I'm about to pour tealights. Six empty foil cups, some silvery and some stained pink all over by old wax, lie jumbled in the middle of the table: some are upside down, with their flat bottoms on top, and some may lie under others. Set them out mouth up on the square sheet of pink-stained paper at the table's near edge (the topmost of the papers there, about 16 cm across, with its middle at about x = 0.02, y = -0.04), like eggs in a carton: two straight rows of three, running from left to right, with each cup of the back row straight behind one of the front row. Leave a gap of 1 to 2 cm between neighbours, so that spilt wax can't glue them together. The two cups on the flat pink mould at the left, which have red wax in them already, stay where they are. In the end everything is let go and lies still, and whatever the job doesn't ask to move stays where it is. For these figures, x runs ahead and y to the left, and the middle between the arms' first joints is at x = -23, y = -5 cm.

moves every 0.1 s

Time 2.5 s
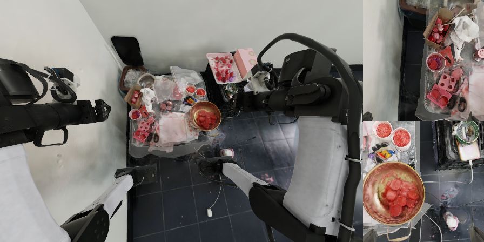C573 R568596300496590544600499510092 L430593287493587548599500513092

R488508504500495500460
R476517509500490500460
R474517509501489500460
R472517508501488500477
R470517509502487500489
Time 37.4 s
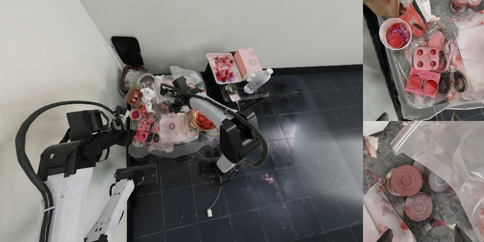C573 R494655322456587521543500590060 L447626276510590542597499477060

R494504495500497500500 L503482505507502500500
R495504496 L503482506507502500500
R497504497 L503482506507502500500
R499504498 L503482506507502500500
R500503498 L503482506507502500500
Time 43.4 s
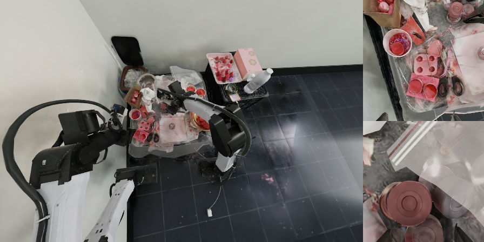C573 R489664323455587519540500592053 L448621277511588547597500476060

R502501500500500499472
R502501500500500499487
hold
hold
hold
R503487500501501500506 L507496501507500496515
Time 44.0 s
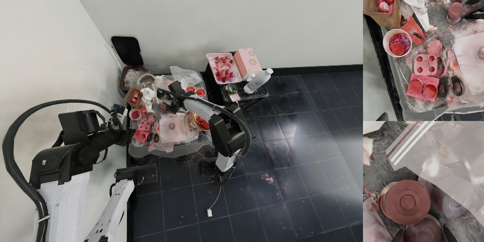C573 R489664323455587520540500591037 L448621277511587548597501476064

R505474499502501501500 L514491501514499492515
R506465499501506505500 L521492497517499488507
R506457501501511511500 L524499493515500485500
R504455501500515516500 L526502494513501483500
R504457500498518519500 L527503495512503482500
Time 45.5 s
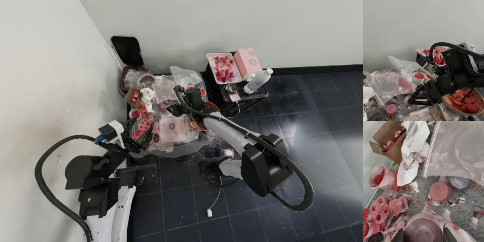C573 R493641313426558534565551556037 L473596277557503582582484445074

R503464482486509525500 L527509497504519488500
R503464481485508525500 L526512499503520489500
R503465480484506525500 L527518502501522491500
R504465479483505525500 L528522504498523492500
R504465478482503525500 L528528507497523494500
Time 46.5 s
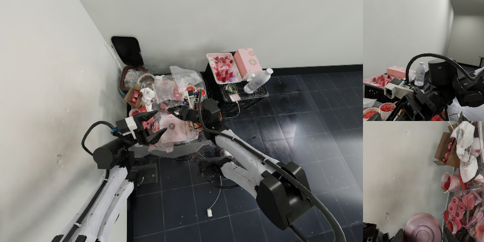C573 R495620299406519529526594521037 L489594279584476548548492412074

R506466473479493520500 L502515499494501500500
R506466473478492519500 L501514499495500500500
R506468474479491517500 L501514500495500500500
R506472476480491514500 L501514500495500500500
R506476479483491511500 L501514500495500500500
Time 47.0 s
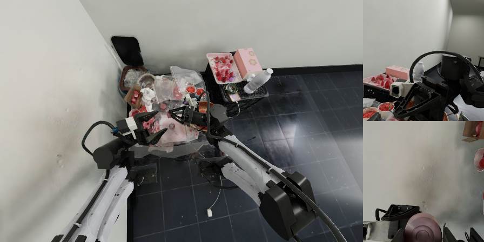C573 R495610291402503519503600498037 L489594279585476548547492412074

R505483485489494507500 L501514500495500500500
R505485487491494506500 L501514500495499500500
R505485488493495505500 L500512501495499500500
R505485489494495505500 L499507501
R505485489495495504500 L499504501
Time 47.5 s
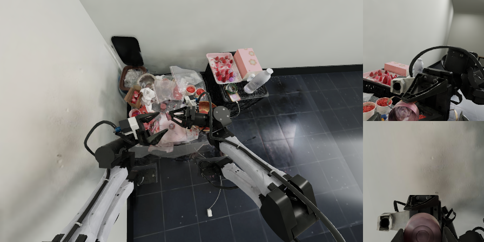C573 R496606288401498512497599486037 L489597279585478548546488412074

R505486490496496504500 L499504501
R505486490497496504500 L499504501
R505485490497496504500 L499504501
R505489492497497503500 L499504501
R505491494 L499504501
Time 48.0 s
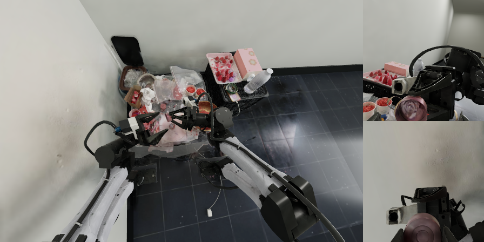C573 R496603285400495508494597479037 L489597279585479548546488412074

R505493495 L499504501
R505493496 L498503501
R505492497503500501500 L498502501
R505492497504500501500 L498502501
R505492497504500501500 L498502501
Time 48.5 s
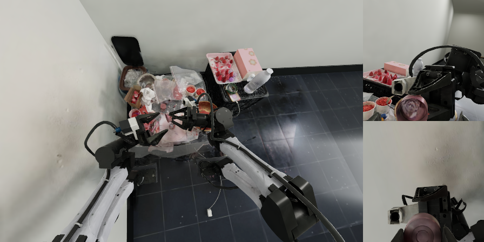C573 R496603285400495508494597477037 L489597279585479548546488412074

R504492497504500501500 L499502502
R504492497504500501500 L498502502
R504492497504500501500 L498502502
R504492497504500501500 L499501502
R504492497504500501500 L499501502
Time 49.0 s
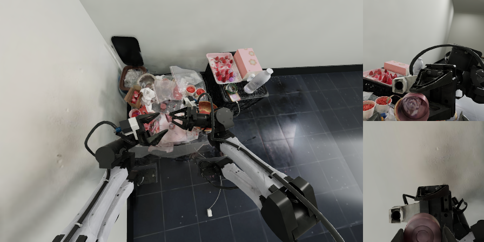C573 R496603285400495507493597478037 L489598279585479548546487412074

R504494498503500501500 L498501502
R502497499 L498501502
L499501502
L499501502
L498501502
L499501502
L499501502
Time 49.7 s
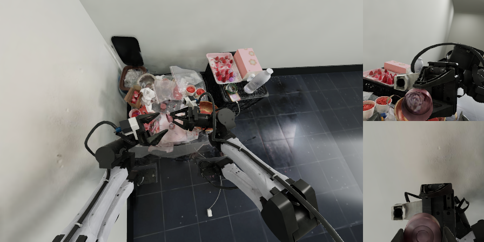C573 R497602284400494507493598479037 L489598279585479548546487412074

L499501502
L499501502
L499501502
L499501501
hold
hold
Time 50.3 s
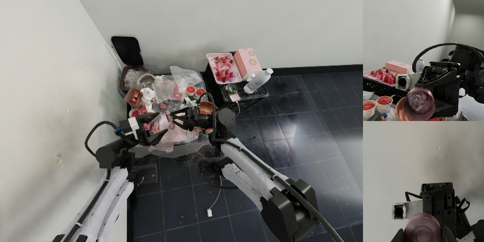C573 R497601284400494507493598479037 L489598279585479549547487413074

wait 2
L504500503
L507499506
L508499508
L506497509
L506495509
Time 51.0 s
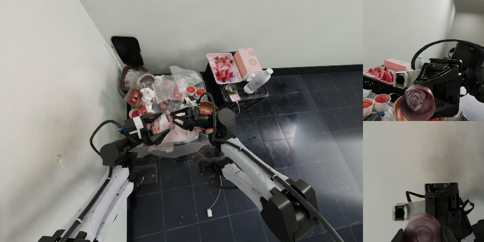C573 R497601284400494507493598479037 L492600280585480549547485413074

L506493509503499499500
L507491509503499499500
L506490508503499499500
L503488506504499500500
L501488506504499500500
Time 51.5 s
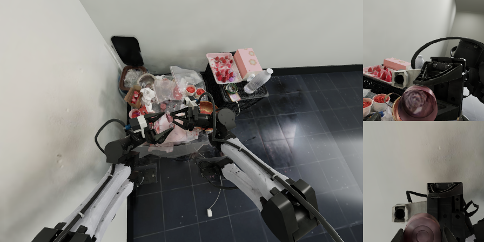C573 R497601284400494507493598480037 L494601281585480549547485413074

L500488505504499500500
L501488505504500499500
L501488504503500499500
L501488504503500499500
L501488504503500499500
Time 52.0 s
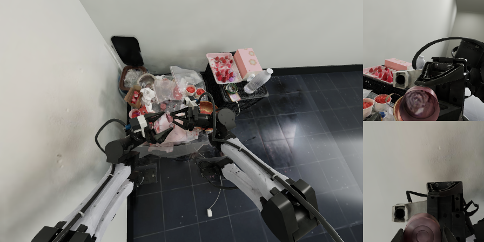C573 R497601284400494507493598480037 L494601281584480550548485413074

L501488503503500499500
L501488503503501500500
L501488503503501500500
L501488503503501500500
L501487503504501499500
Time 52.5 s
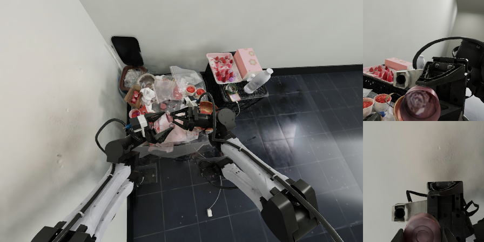C573 R497601284400494507493598480037 L494601282584480550548485413074

L500487503504501499500
L501488503503501500500
L501489503
L500488502503501500500
L500486501504501499500
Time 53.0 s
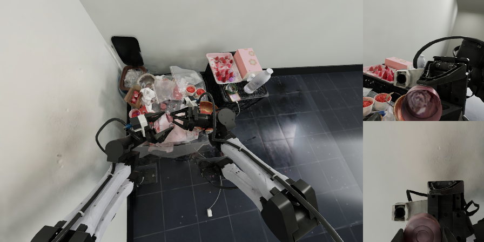C573 R497601284400494507493598480037 L494602282584481550548484414074

L500486501504501499500
L500487501504501499500
L500487501504501499500
L500487502504501499500
L500488502503501500500
L501489502503501500500
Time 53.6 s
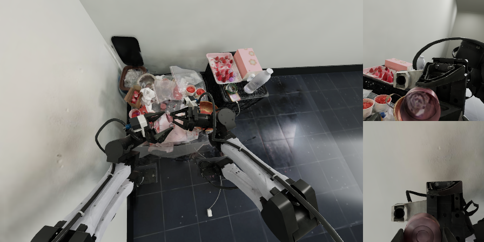C573 R497601284400494507493598480037 L494601282584480550548485413074

L501489502503501500500
L500487502504501499500
L500487502504501499500
L500488502504501499500
L501489502
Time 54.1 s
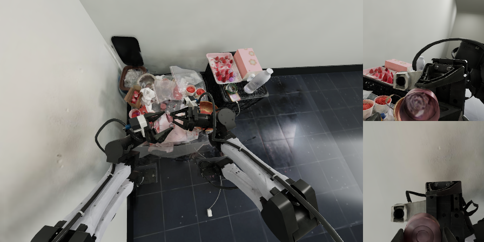C573 R497601284400494507493598480037 L494601282584479550548486413074

L501490502
L500490503
L501490503
L501491503
L500490503
L500490503
L500490502
L501490502
L501490502
L500490502
L500490502
L501490502
L501490502
L500490502
L500490502
L501490502
L501490502
L500490502
L500490502
L501490502
L501490502
L500490502
L500490502
L501490502
L501490502
L500490502
L500490502
L501490502
L501490502
L500490502
L500490502
L501490502
L501490502
L500490502
L500490502
L501490502
L501490502
L500490502
L500490502
L501490502
L501490502
L500490502
L500490502
L501490502
L501490502
L500490502
L500490502
L501490502
L501490502
L500490502
L500490502
L501490502
L501490502
L500490502
L500490502
L501490502
L501490502
L500490502
L500490502
L501490502
L501490502
L500490502
L502488503
L503486504
L503486504
L502485504503500500500
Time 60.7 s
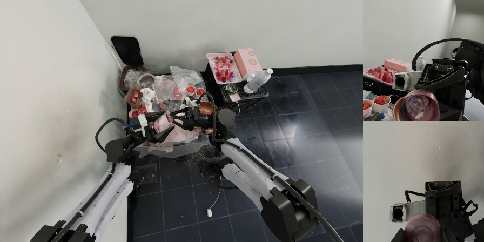C573 R497601284400494507493598480036 L495601282585480550547485413074

L501487503
L500485502504500499500
L500484502505500499500
L500485502505500499500
L500485502505500499500
L501485502505500499500
L501485502504500499500
L501485502504501499500
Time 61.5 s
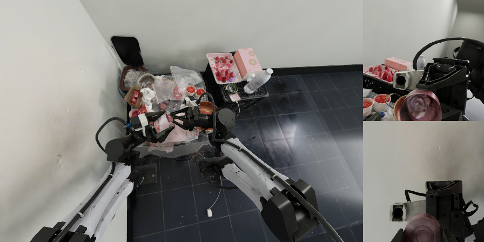C573 R497601284400494507493598480036 L495601282584481550548484414074

L500485502505501499500
L500485502505501499500
L500487502504501499500
L501488503
L501489503
L500489503
L500489503
L501489503
L501489503
L500489503
L500488503
L500488503
L501488502
L501488502
L500488503
L500488503
L500488503
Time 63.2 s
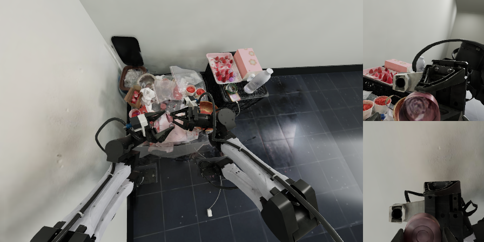C573 R497601284400494507493598480036 L495600282584480550548485413074

L501488502503501500460
L501488502503501500460
L501491501502501500479
L500493501502501500495
L500493501
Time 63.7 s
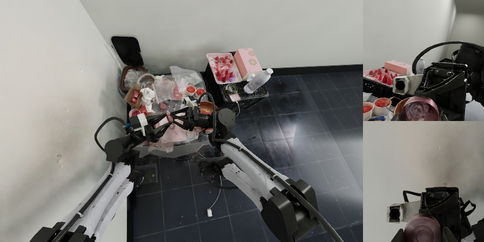C573 R497601284400494507493598480036 L495599282584479549548486413037

L501493501
R500500500500500500524 L501493500502501500506
R500500500500500500524 L501493501
R500500500500500500513 L501493501
L500493501
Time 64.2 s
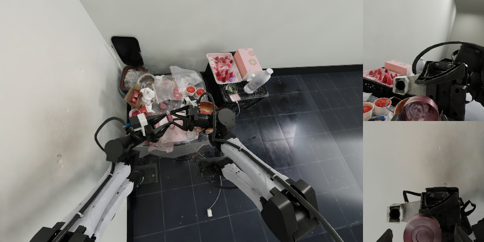C573 R497601284400494507493598480060 L495599282584479549548486413037

L500493501
L500493501
R510501500500503500500 L489491496502496500500
R519501499500507500500 L478489491502492500500
R523504501502513497500 L476498491500489505500
R522507503503517495500 L480517496495487510500
R517509510507519491500 L486531502493487514500
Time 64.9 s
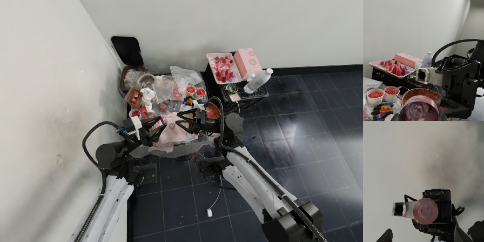C573 R504603283402498519494598479060 L489601280580489559557481420037

R514511518510522488500 L488532506495487517500
R512512523512521484500 L489531509496489520500
R512508524515520482500 L491526510497491522500
R510502525518517480500 L492517511500495523500
R510496525519515478500 L493513511501497523500
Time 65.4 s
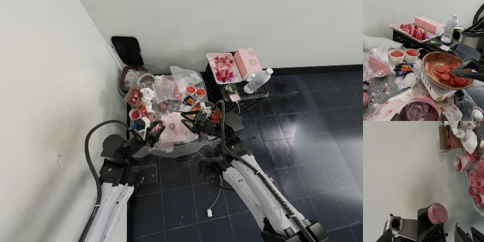C573 R510612288410520540513598482060 L485619282571522567570483431037

R508497523518512476500 L495514511500500523500
R508497521517510475500 L496519511498501523500
R507498521516508475500 L496518511498503523500
R507500522514506474500 L496518511498505523500
R507502522513504473500 L496516511498507523500
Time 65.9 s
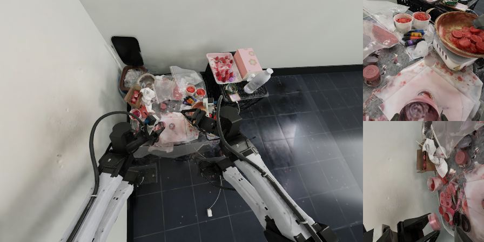C573 R513616293424541550543590491060 L484632284562552559572493430037

R507501521512502472500 L496516512497508522500
R507501520512500472500 L496517512496510521500
R507501519511499472500 L497517511496511521500
R507501518510498472500 L498517511496513520500
R506501518510496472500 L498517511496514519500
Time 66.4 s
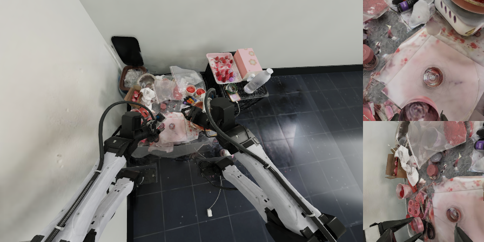C573 R515620297441562551572570498060 L482644285551575542563501422037

R506501518509495473500 L497518511495514518500
R506501518508494473500 L498519510494515517500
R506502517508493473500 L499518510494516516500
R506501517507492473500 L499518510493517515500
R505501515506492475500 L500520509495515512500
